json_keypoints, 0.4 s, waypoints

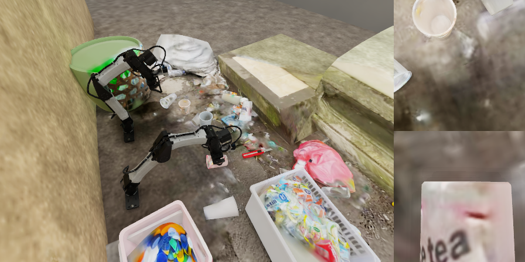R 527 -185 80, 26 -1 -97, -11 -99 -2, 94. L 275 273 317, 47 -1 -88, 0 -100 1, 94. Camera 251 -718 1034, 17 62 -77, 96 -27 0
{"right": {"points": [496.0, -183.5, 196.3, 533.3, -128.4, 81.3, 520.2, -241.6, 79.3]}, "left": {"points": [218.1, 274.1, 423.1, 274.7, 216.1, 317.7, 274.7, 330.1, 316.7]}}

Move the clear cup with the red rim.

{"right": {"points": [509.5, -185.1, 144.9, 538.2, -131.1, 26.9, 523.9, -244.2, 26.8]}}
